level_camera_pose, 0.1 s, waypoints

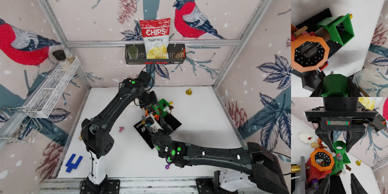R 65 568 331, -7 16 98, 81 -56 15, 34. L 51 574 421, 55 83 12, 81 -56 15, 34. Camera 798, -1 76 65, 100 1 0
R516642333493516598581444515034 L513643355555583512581444515034

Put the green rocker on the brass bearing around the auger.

R516643337494517598581443515036 L513643355555583512581444516000
